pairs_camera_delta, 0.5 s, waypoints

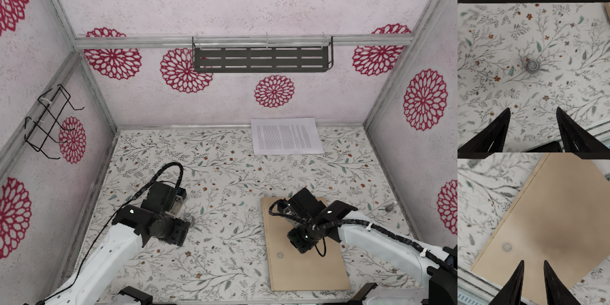R 210 269 832, -14 48 86, 79 -48 39, 30. L -162 229 805, 14 33 93, 93 27 -24, 70. Camera 882, -1 -64 -77

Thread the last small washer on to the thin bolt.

R: position x=-52 y=+39 z=+4 rotation rx=+0.5 ry=-9.6 rz=-8.4 grip=+1 | L: position x=+0 y=+0 z=+0 rotation rx=+0.1 ry=+0.0 rz=+0.0 grip=-1
